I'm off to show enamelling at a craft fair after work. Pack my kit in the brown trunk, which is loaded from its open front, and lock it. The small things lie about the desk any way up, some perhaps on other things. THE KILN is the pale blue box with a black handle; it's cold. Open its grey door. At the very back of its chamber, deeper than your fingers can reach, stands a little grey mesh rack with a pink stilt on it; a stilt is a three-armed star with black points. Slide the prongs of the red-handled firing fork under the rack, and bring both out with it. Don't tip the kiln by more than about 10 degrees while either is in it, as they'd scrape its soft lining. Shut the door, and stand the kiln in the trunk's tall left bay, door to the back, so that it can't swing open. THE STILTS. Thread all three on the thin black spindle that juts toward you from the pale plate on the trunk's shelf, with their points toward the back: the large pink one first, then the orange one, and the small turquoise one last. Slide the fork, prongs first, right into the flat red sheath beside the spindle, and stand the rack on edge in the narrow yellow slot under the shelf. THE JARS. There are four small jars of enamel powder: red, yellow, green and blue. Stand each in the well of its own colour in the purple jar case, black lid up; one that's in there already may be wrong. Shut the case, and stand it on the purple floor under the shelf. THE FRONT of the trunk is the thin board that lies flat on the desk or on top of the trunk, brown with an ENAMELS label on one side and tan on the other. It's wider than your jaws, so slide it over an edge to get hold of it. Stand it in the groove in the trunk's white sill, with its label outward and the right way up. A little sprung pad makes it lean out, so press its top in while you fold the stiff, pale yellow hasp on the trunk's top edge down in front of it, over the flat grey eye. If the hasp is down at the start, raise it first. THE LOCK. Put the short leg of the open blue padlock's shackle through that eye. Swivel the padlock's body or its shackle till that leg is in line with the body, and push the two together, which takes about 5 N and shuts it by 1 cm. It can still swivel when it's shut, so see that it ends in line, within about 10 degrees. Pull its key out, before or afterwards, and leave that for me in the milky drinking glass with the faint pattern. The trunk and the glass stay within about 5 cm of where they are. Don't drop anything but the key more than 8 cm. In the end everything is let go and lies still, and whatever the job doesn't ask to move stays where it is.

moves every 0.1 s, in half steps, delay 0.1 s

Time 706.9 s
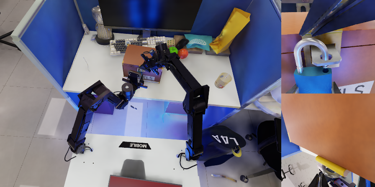C561 R501685400429565528560576475000 L502702401536506593593498464037

R500518504 L502484500
R502520502 L502484500
R504524502 L502478500
R504528502 L504474500506500498490
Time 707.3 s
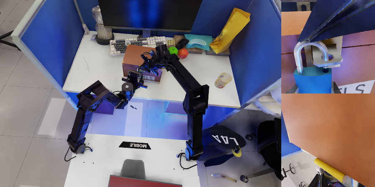C561 R500686400428563529558578477000 L502702401536509593593499464037

R504526502 L504474500506500496490
R508528502496504494500 L504470502506500494490
R508530502496504494500 L504468502508500494490
R508532502496504494500 L504468502508500494490
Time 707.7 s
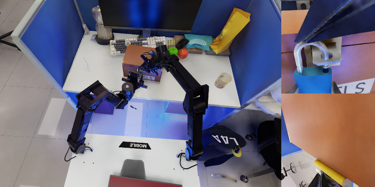C561 R499686400427562529558579478000 L501702401536510593593500464037

R510530499496504494500 L504468502508500494490
R510528499494504492500 L504468502508500494490
R510528499494504492500 L502466502508500492490
R510528499494504492500 L502466504508500492490
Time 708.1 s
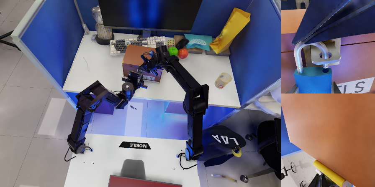C561 R499686400426561529557579479000 L502702401536510593593501464037

R510532499494504492500 L502472504508500494490
R510530499494504492500 L502474502508500494490
R510526499496504492500 L502476502508500494490
R508522502496504494500 L500480504506500494490
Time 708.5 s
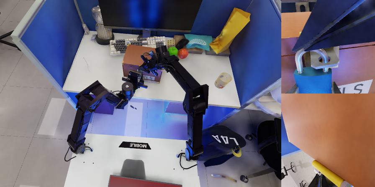C561 R499687400426562528558579478000 L502701401537509593593500463037

R508518502496504494500 L498484504
R508518502496504494500 L500484502
R510508501496504494500 L500492502
R510500501496504494500 L500500502
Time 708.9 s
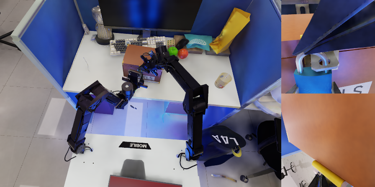C561 R499687400426561529558579479000 L502700401537507593593499463037

R510496501496504494500 L500510502
R510494501496504494500 L500522502
R510488501498504494500 L498524502
R508480502 L496524502494498504490
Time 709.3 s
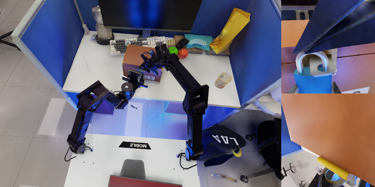C561 R500685400428564528559577476000 L503698401538503593593498463037

R510476501 L496524502494498504490
R510472499 L496524502494498504490
R510468499504498504500 L496524502494498504490
R508464500504498506500 L496524502494498504490
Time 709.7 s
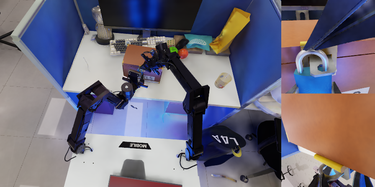C561 R503685400431567528562574473000 L503698401537503593593498463037

R504460500506496508500 L498524500494498504490
R498452500509496510500 L498522500494498504490
R496446498511494509500 L498522498494500504490
R492448500511494509500 L500520496494502504490
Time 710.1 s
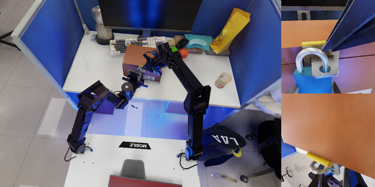C561 R505684399433569527562572470000 L502698401536502593593498464037

R490456503511494511500 L500520496494502506490
R488460503511494511500 L502520496494502506490
R488460503511494511500 L502520496494502506490
R486460503511494511500 L500518496496500504490
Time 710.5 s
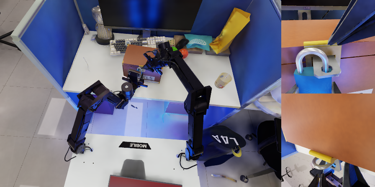C561 R505684399433569527563572471000 L502699402536504593593498464037

R486460501511494511500 L500512498
R488468503509496510500 L502506498
R492482502504498506500
R496492500
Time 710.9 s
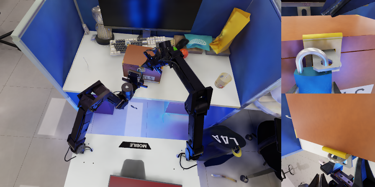C561 R504679399429565528560576475000 L502701401536505593593498464037

R498496500
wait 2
L500502500
L500504500498500502490
L500504500
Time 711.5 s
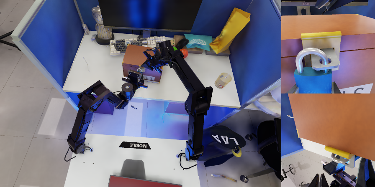C561 R504679399429564528559576475000 L502701401536505593593499464037

L502502500498500502490
L502502498498500502490
hold
L500498500498500502490
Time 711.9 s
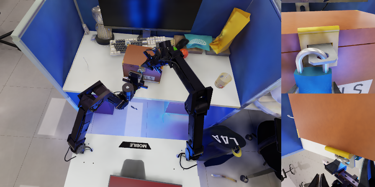C561 R504679399429564528559576475000 L503702401536507593593500464037

L498498500
hold
hold
L498498502500498500520
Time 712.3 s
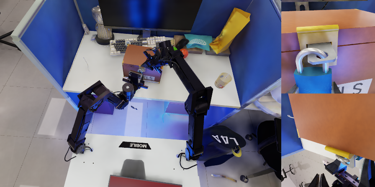C561 R504679399429564528559577475000 L503702401536508593593500464037

L498498502500498500520
L500498500500500500513
hold
hold
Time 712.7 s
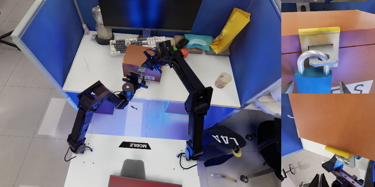C561 R504679399429564528559577475000 L502702401536508593593500464056

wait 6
R518488493504500496500 L493500482
R533474486508500494500 L486498465
R568486460525504477514 L467486444498498500500
R593508437540510460508 L450476433498496498500
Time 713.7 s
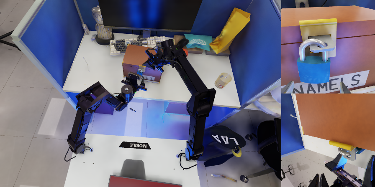C561 R510675395432566533563575480003 L500703394537511592593501463056

R606510430550510453514 L419464440494494500500
R609506436552508455509 L395458448490492501500
R613510436548508457517 L381458454490492501500
R612510432544508460512 L383468452488494503500
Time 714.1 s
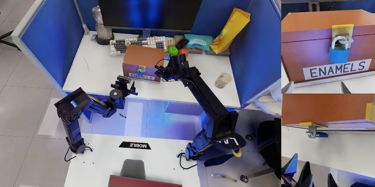C561 R530676378453568557580559496021 L480693382532514594595500467056

R610508432542508460517 L387470450486496503500
R610508430542508458512 L387470448486496505500
R612510430542510458517 L387474448484498505500
R612508428542510458512 L387478446482498507500
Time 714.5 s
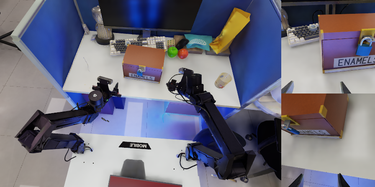C561 R550677363471558576592538506042 L457684373529519594596498471056

R610508428544508456517 L389482444480498507505
R608508426545508451512 L389486444478498509505
R575506448538506458506 L415492457480500507500
R545504472530502466500 L444494467482502505500
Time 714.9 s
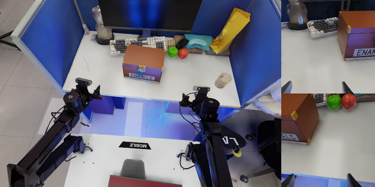C561 R570677348490537592599511506058 L435677363524528593597498475060

R522504491515500481500 L477504481488502503500
R508504500504500492500 L494504492494502502500
R502506502
R504508502
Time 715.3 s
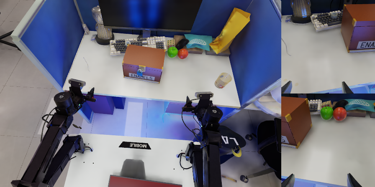C561 R572677347492531595600503507058 L432678360525533591597498474060

R504508502 L500498504
R504508502 L500496504
R502508502 L500496502
R502506502
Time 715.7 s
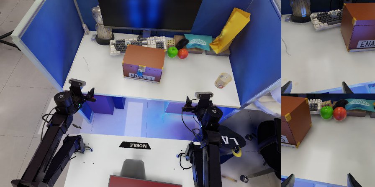C561 R572677347492532594600502507058 L432677361525533591597498474060

R504502502
hold
hold
hold
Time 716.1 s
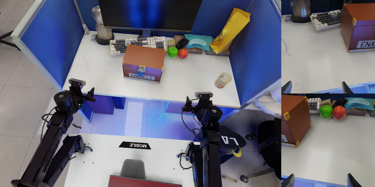C561 R572678347493532594600502507058 L432677361525533591597498474060

hold
hold
hold
hold
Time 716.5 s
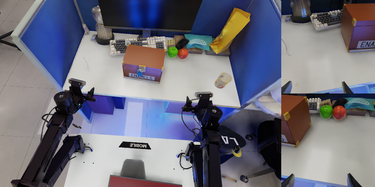C561 R572678347493532594600502507058 L432677361525533591597498474060

hold
hold
hold
hold
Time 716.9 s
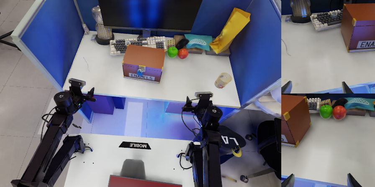C561 R572678347493532594600502507058 L432677361525533591597498474060

hold
hold
hold
hold
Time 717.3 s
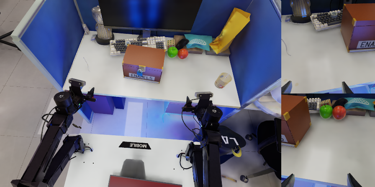C561 R572678347493532594600502507058 L432677361525533591597498474060

done
